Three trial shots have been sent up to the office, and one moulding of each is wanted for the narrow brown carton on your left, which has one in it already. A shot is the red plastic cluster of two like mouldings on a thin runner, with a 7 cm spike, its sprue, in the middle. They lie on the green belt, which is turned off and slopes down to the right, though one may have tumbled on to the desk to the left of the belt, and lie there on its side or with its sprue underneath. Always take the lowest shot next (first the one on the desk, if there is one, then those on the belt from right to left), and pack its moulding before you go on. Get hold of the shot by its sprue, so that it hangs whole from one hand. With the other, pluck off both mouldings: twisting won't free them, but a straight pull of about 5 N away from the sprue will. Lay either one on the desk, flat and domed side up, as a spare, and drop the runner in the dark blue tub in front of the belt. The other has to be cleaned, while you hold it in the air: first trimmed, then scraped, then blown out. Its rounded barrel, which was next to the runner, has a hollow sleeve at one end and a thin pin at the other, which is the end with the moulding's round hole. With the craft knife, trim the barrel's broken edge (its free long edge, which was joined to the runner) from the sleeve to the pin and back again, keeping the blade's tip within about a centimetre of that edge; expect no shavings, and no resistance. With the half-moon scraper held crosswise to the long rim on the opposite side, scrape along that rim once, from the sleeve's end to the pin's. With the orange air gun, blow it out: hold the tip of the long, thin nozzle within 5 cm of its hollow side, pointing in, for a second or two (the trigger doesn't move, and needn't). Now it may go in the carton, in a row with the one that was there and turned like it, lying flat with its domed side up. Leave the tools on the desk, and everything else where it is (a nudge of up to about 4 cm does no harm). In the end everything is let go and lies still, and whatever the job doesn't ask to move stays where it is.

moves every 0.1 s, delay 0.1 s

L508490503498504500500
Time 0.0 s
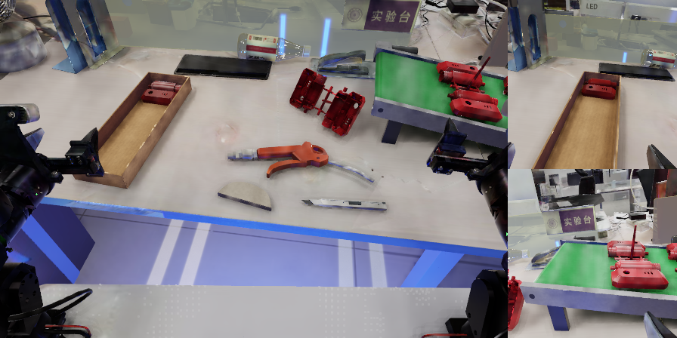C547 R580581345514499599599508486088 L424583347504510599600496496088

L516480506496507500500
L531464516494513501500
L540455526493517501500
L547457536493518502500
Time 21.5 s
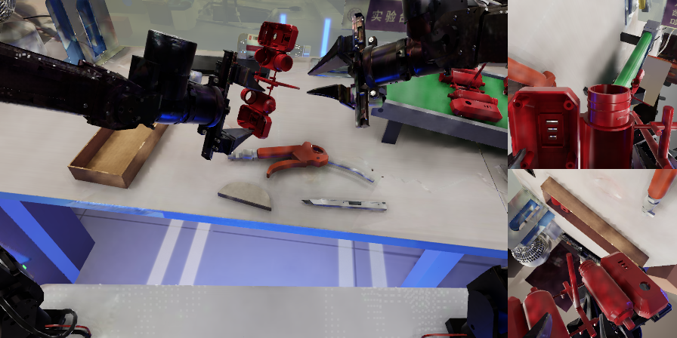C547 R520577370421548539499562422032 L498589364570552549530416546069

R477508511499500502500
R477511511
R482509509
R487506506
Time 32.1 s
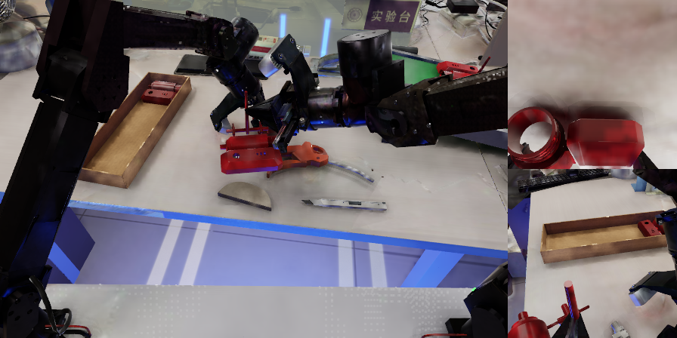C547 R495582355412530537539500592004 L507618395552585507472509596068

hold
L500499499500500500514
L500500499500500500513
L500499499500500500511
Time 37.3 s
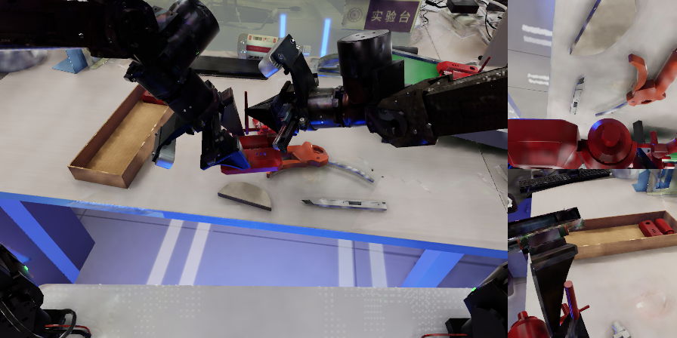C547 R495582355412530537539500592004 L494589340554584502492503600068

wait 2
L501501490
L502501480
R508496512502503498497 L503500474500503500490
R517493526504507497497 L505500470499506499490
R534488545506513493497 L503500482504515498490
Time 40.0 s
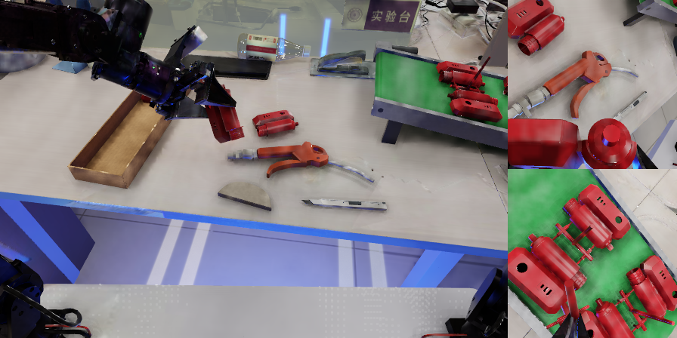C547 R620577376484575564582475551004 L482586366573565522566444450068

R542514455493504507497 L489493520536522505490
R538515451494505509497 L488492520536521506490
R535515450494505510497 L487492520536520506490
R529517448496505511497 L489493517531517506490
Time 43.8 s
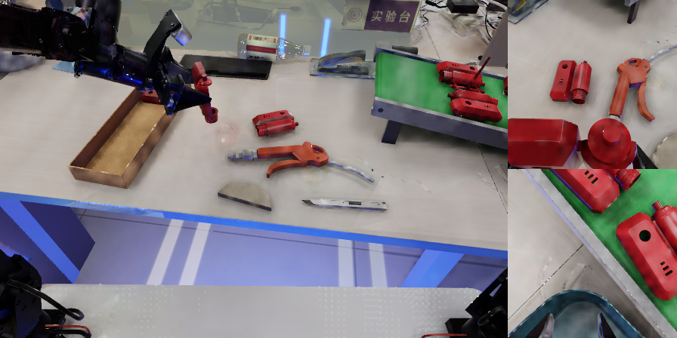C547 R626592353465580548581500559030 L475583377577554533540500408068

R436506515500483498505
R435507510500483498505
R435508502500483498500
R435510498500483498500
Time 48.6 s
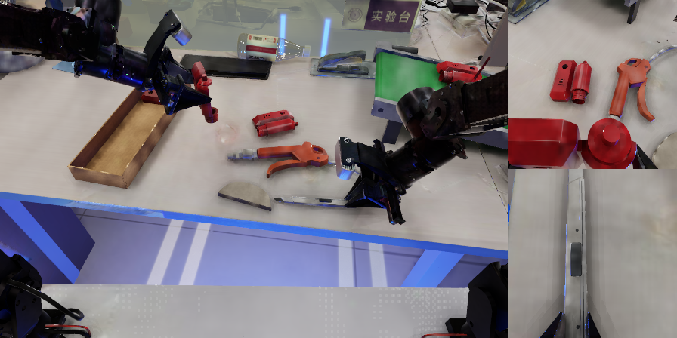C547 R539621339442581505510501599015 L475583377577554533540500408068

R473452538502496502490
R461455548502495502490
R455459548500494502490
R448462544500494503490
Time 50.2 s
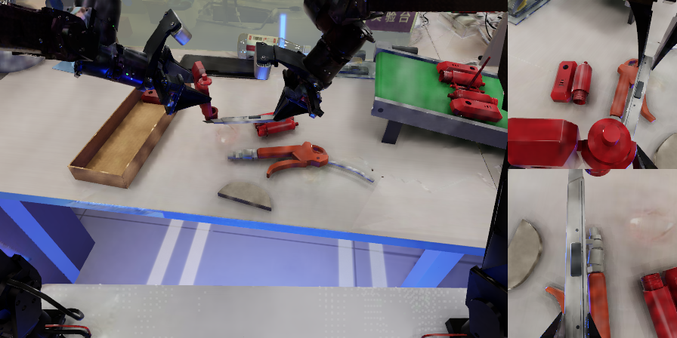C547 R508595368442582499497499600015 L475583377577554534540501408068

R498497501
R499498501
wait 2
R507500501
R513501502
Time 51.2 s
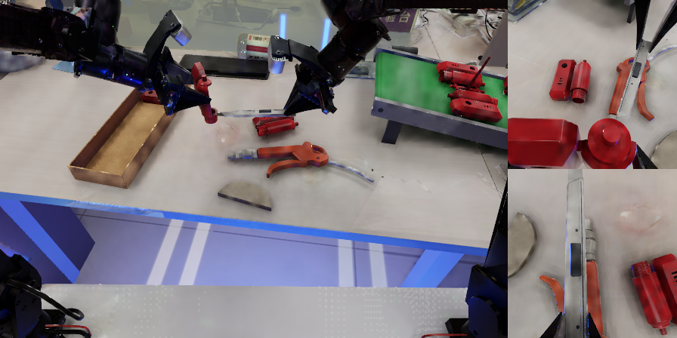C547 R513594370440580502499497600015 L474583377577555533540500408068

R501497494
R501490494
R501484494
R500483494
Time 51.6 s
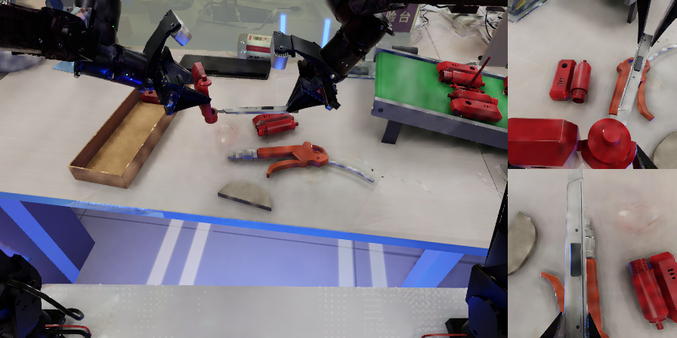C547 R514591370440580502499497600015 L474583377577555533540500408068

R500483493
R501484494
R501484494497499499490
R501484494497499499490
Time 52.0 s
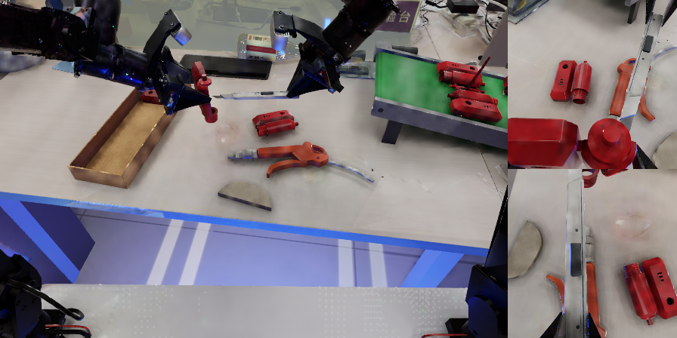C547 R513583370440580502498496600015 L474583377577554533540500408068

R501486494497499499490
R501489493497499498490
R501496494497499498490
R501503495497499498490
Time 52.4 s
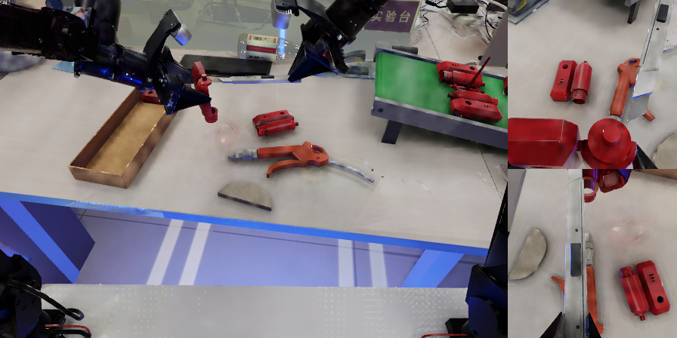C547 R513576369440580503498495600015 L474583377577554533540500408068

R501515496497499498490
R501523497497499499490
R501527498
R500526500
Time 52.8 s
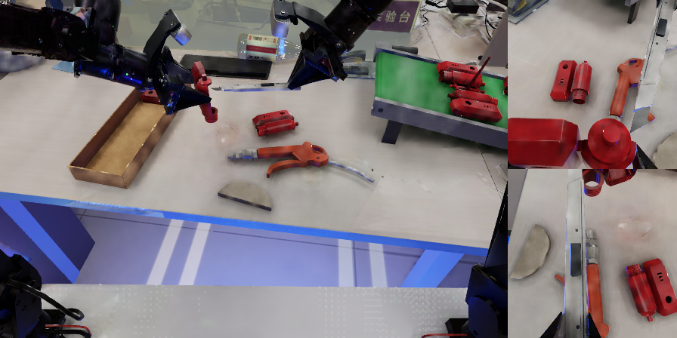C547 R514581368440580500498498600015 L474583377577554533540500408068

R500525500
R500525499
R500524499
R500523499
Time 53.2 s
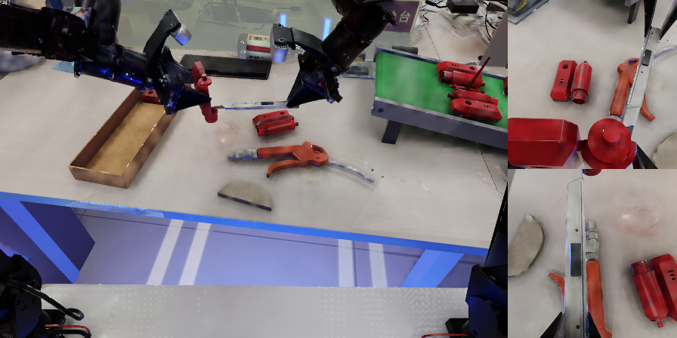C547 R514590369441580500498498600015 L474583377577554533540500408068

R500515499
R500508498
R513504498
R526504497
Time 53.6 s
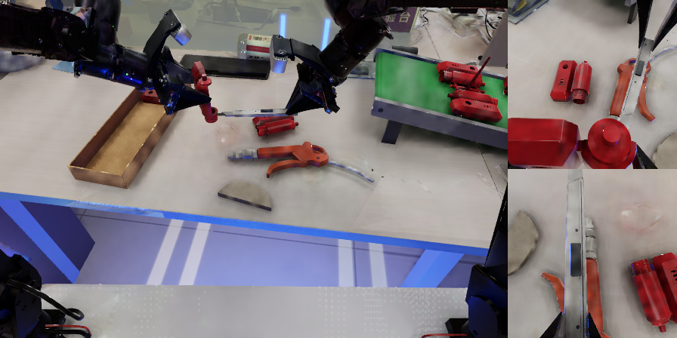C547 R514594369440580501498497600015 L474583377577554533540500408068

R542508491498501498490
R549511483499501499490
R552520470498502499490
R551525462499503500490
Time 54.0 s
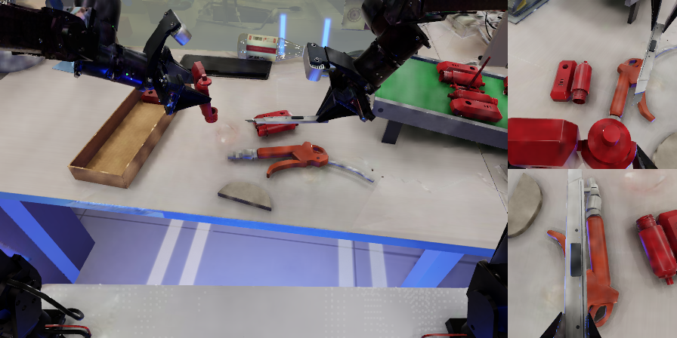C547 R530597365441581502501498600015 L474583377577554533540500408068

R544528456499503500490
R540529454500503501490
R532531452500503501490
R526533453500503501490
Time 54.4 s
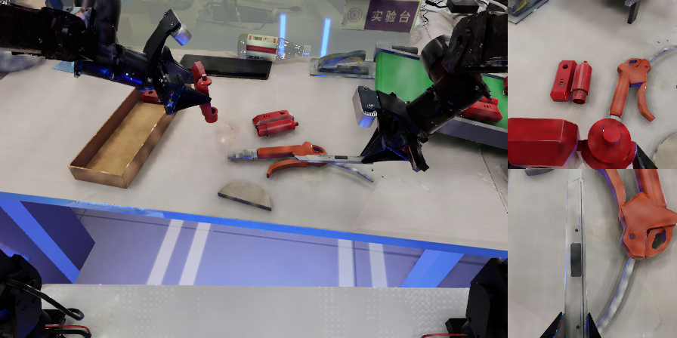C547 R547607348441581505508499600015 L474583377577554533540500408068

R514531470
R506529485
R500524496
R499520497
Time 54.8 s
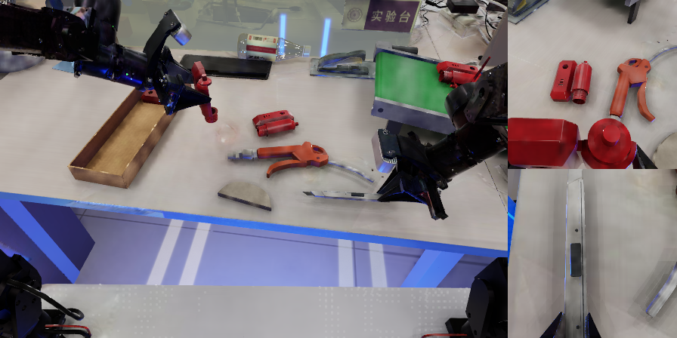C547 R552618338441580507510498599015 L474583377577554533540500408068

R499511497
R499505496
R499502495
R499503495
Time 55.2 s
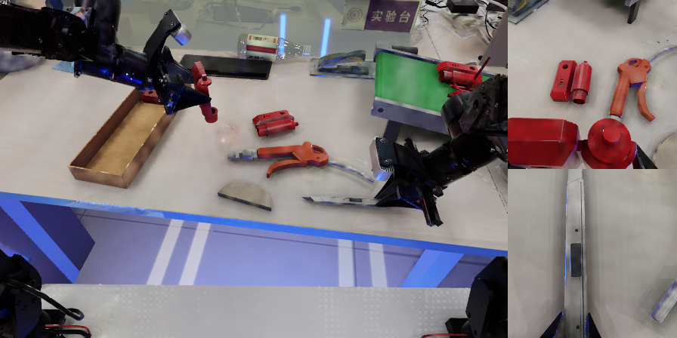C547 R552621339441580508510497599015 L474583377577554533540500408068

R499503495
R499502495
R499501497
R500500498
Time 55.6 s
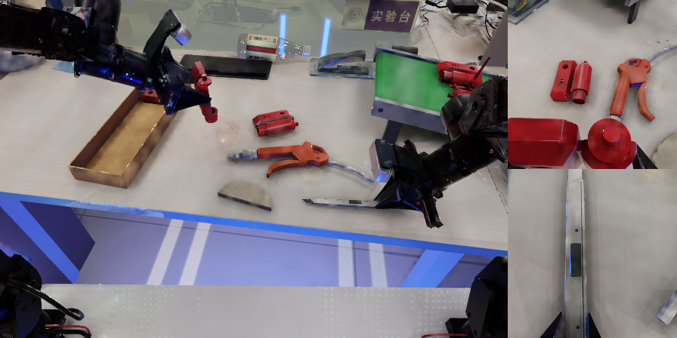C547 R552622338441580507509498600015 L474583377577554533540500408068

hold
hold
hold
hold
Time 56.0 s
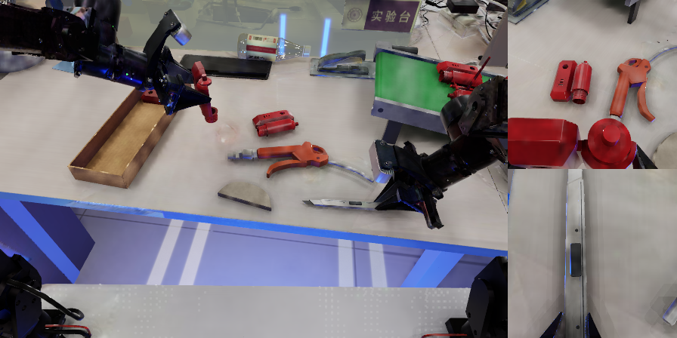C547 R552622338440580506509499600015 L474583377577554533540500408068

R500500500500501501526
R500500500500501501526
R500500500500500500520
hold
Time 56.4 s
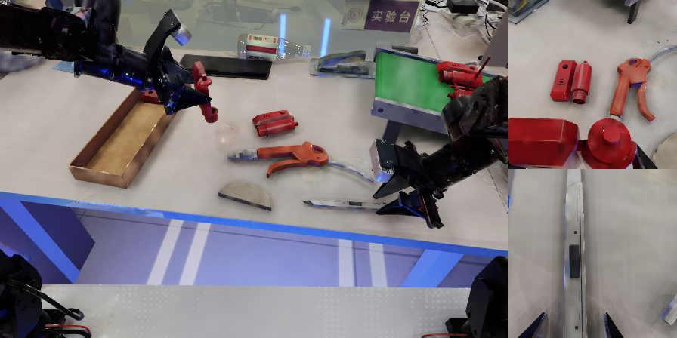C547 R552622338440579507510499600038 L474583377577554533540500408068

hold
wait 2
R504488500
R508475499
R497475505499501496505
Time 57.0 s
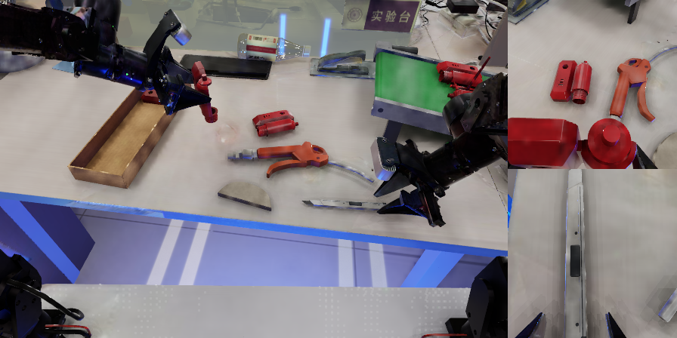C547 R552619338440580507510499600039 L474583377577554533540500408068

R484484508497502493505
R459491515497507492511
R443494520499511492508
R431490519502514496511
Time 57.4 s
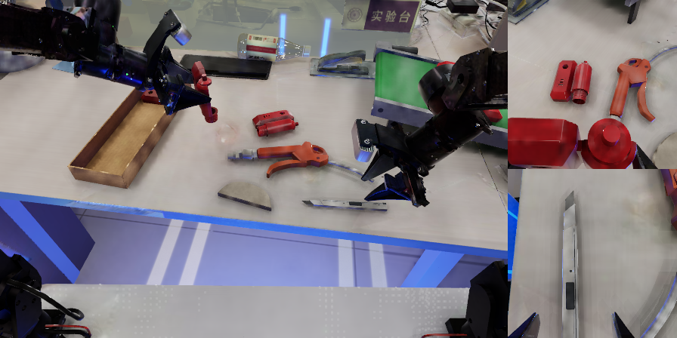C547 R542614341446584505511501599049 L474583377577554533540500408068

R429487515503517499508
R429483505502517504510
R430480499502517507506
R445482497502514508506
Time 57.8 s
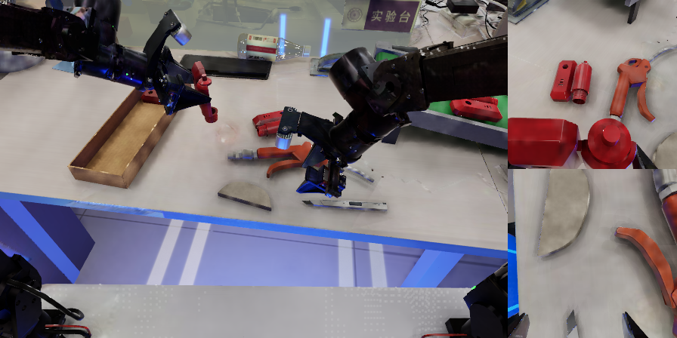C547 R515609343449585514524499597062 L474583377577554533540500408068

R459484498502511508500
R479491502501507504500
R491494504501504503500
R498496506502503501500
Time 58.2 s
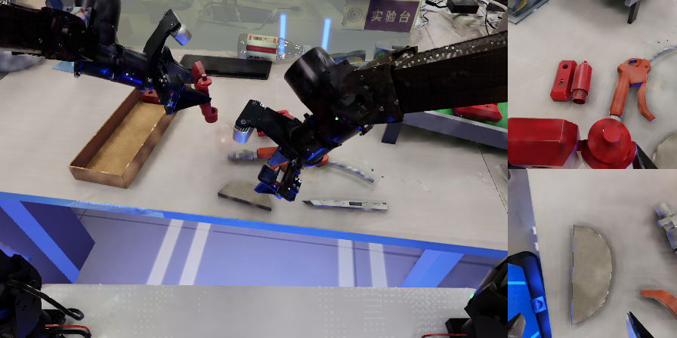C547 R502605341445581519533500594066 L474583377577554533540500408068

R498496505502502501500
R499497505
R498496505
R498497504
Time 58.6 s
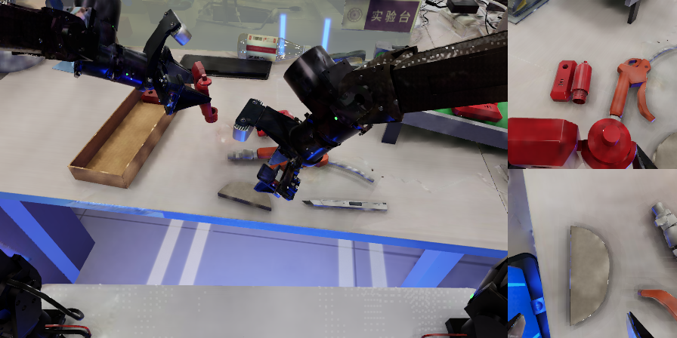C547 R501605342445581520535500594066 L474583377577554533540500408068

R499498503
R500498502
R500499501
hold
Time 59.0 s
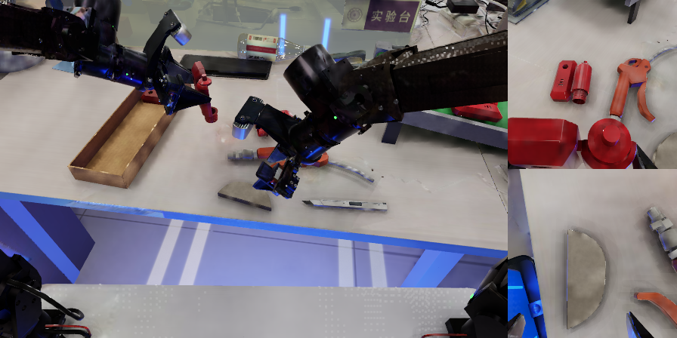C547 R501605343445581521535499594066 L474583377577554533540500408068

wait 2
R497514502
R494528505
R491540505
R489540506
R489530505
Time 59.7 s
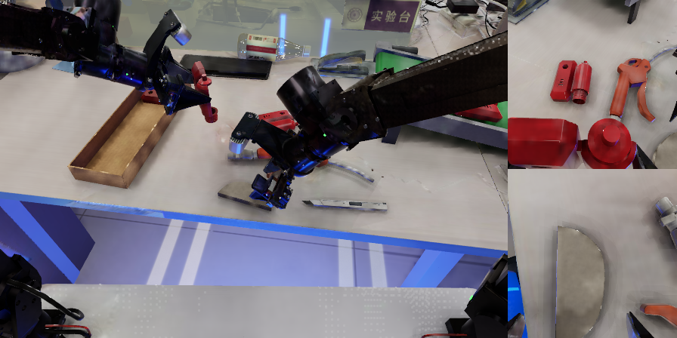C547 R499615344445581521536499593066 L474583377577554533540500408068

R492521504
R495510502
R499505499
R500503498500500500460
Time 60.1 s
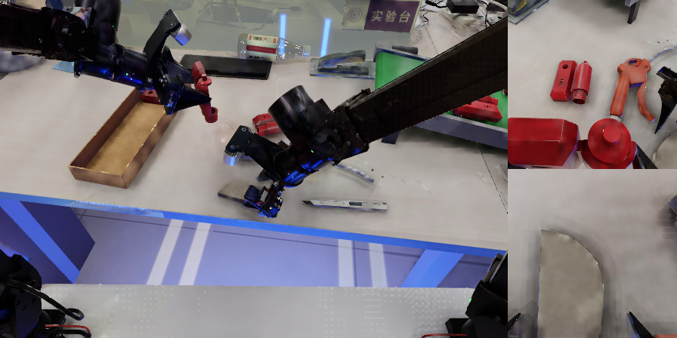C547 R496621346444580522536499593066 L474583377577554533540500408068

R501503498500500500460
R501503498500500500460
R501503498499500499462
R501502498499500499462
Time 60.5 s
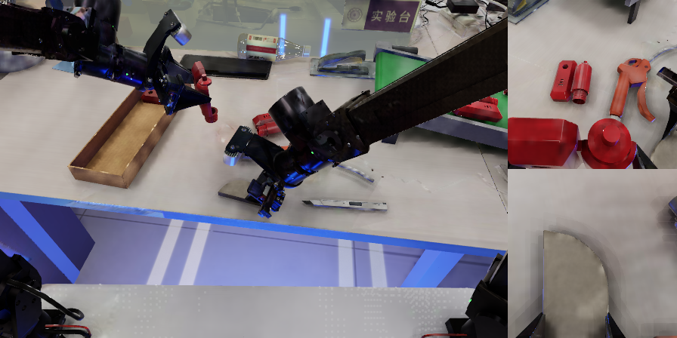C547 R496622346444580523536498593039 L474583377577554533540500408068

R501502498499500499462
R501502498
R501502498
R501502498
R501502498
R501502498
R501502498
R501502499
R501502499
R501502499
R501502499
R501502499
R502488500
R502474501499501500490
R506456516497506505490
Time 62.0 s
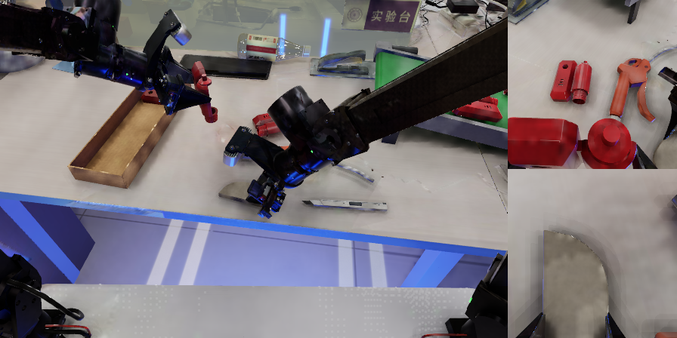C547 R497621345446582521536500593039 L474583377577554533540500408068

R506442535497512511490
R510438549494517514490
R511439552490518516490
R506444558486517518490
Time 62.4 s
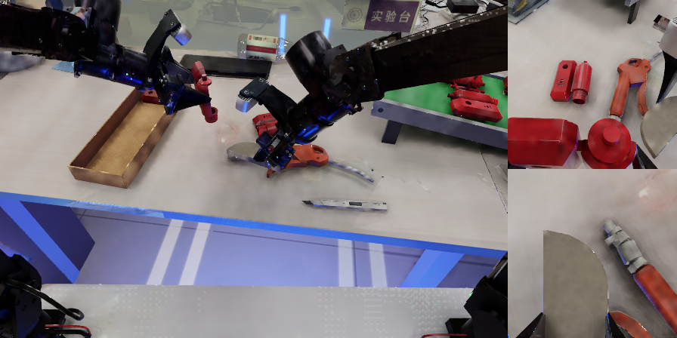C547 R501603358442578524550511586039 L474583377577554533540500408068

R500451561482515519490
R485472561479511519490
R474490559477507519490
R466511543479503516490
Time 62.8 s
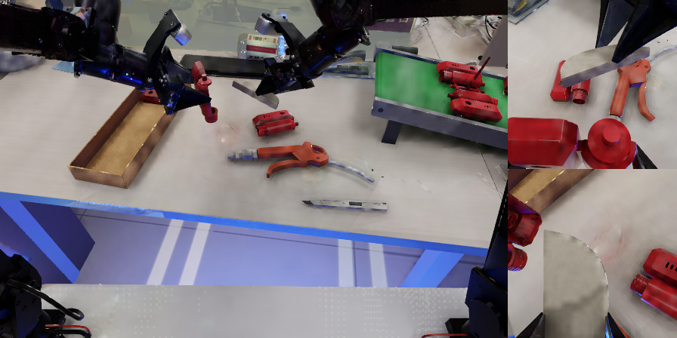C547 R501591382431570518560541568039 L474583377577554533540500408068

R464520530482500513490
R468510511491499509490
R474499497497499506490
R484487497502499506490
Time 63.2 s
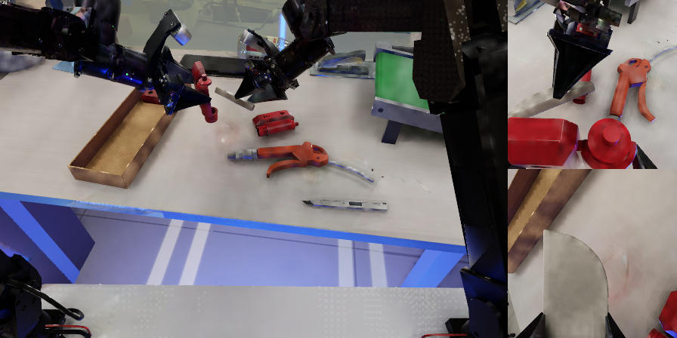C547 R490601391425566504557562554039 L474583377577554533540500408068

R492485503504499505490
R498485507505500504490
R498485507505500504490
R497485506505500504490
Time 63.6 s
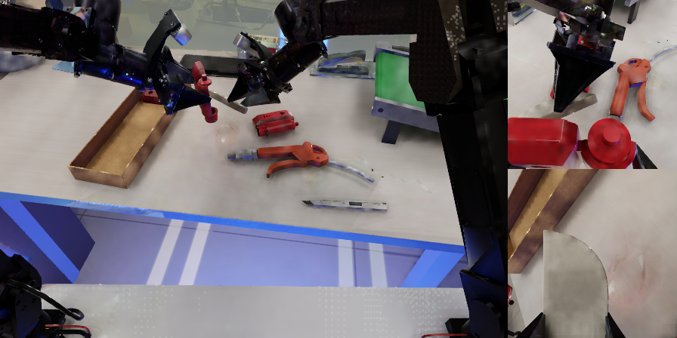C547 R488601389424565503556563554039 L474583377577554533540500408068

R497485506505500504490
R498487505504500504490
R499492503502500502490
R499496501
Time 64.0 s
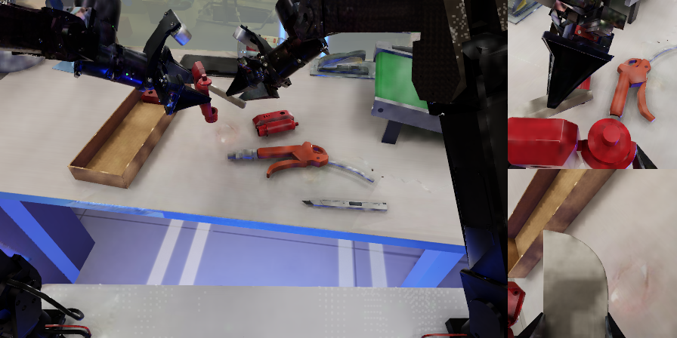C547 R487598390422562505554563556039 L474583377577554533540500408068

hold
hold
hold
R495500494
R491500488
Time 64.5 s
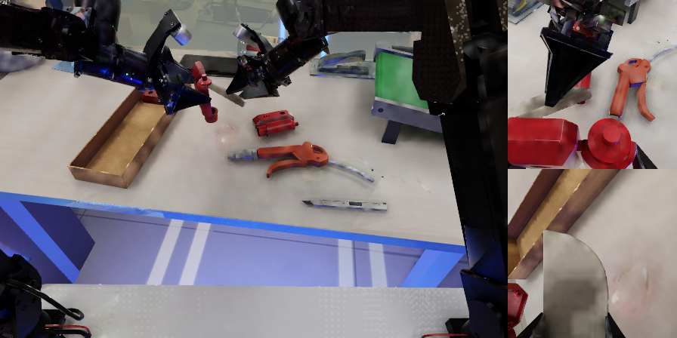C547 R487598390422562506554563556039 L474583377577554533540500408067

R487501485
R487502486501502499490
R491502491
R494501496
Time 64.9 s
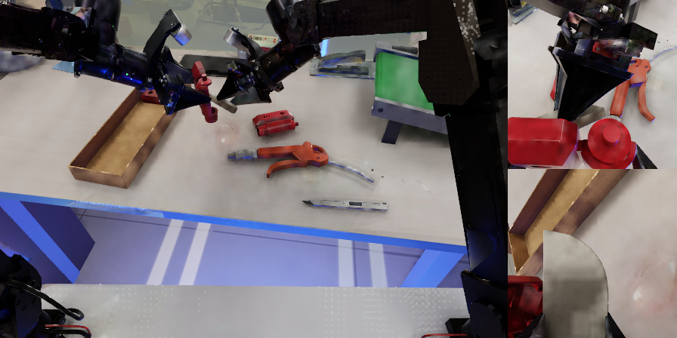C547 R483597385422562505554563556039 L474583377577554533540500408067

R497501499
R497502498
R498496498
R498489498
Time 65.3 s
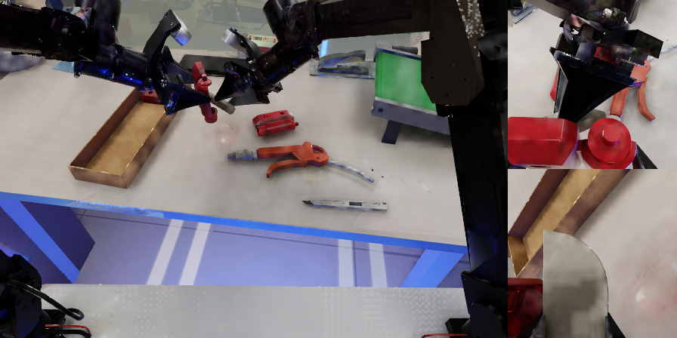C547 R482597384422562507555562555039 L474583377577554533540500408067

R498483498
R498481497
R499482497
R499483496
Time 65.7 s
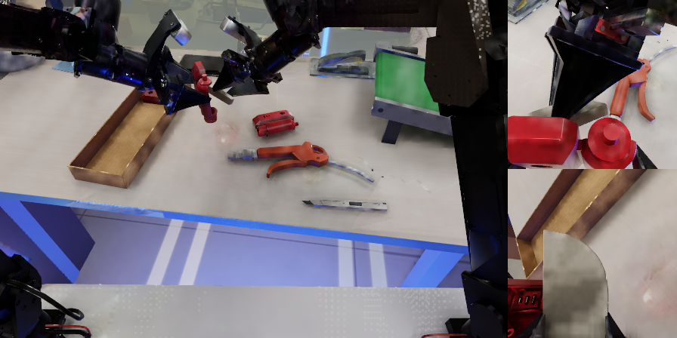C547 R482591385422562508555562556039 L474583377577554533540500408067

R499483496
R499482497
R499482497
R499482496
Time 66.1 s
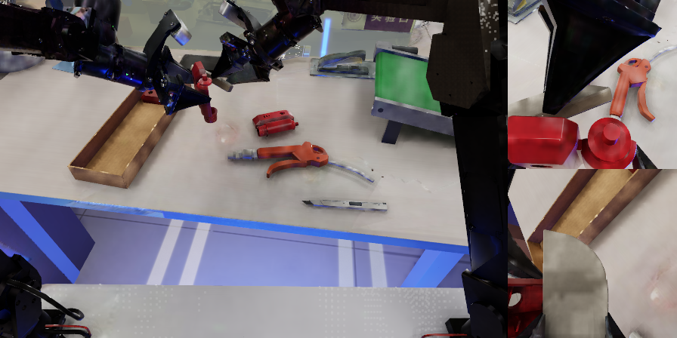C547 R482584385422562508555562556039 L474583377577554533540500408067

R499484496
R498485496
R498492497
R498500497
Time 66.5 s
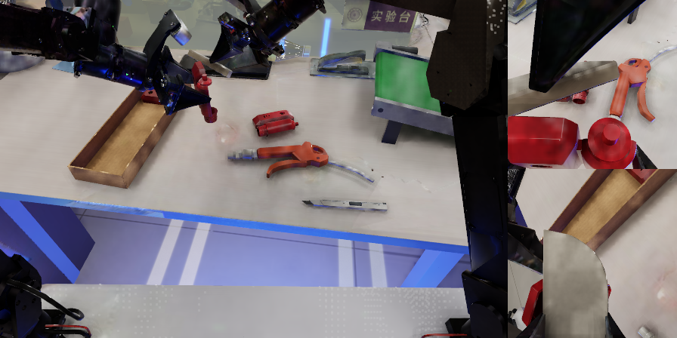C547 R482577385422562508555561556039 L474583377577554533540500408067

R510504502
R522504507
R537510507502499497490
R545515504506500494490
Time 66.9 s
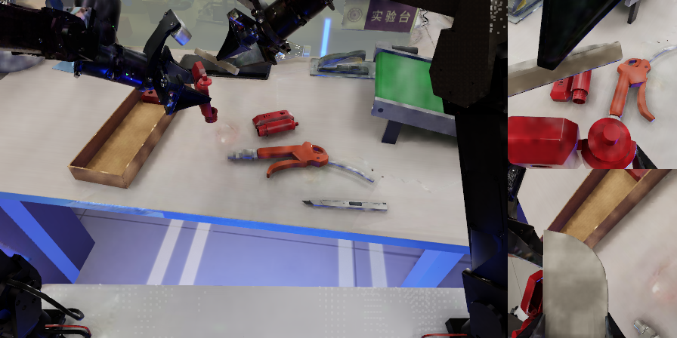C547 R487577386422562507555562556039 L474583377577554533540500408067

R541528484512498489490
R535538469517497486490
R522546459521492484490
R512548457523488484490
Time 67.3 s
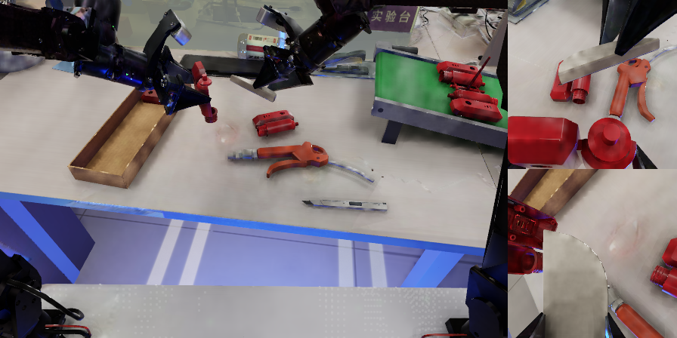C547 R502588376431571513561547564039 L474583377577554533540500408067

R499549454523484485490
R492547453523481486490
R485540456522480488490
R482535460521480490490
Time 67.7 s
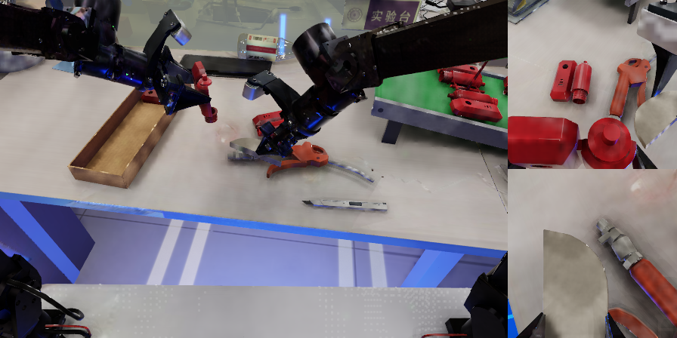C547 R501606355442579518550518585039 L474583377577554533540500408067

R486531477515487494490
R493531491510493497490
R498526502505499498490
R500523503503500498490
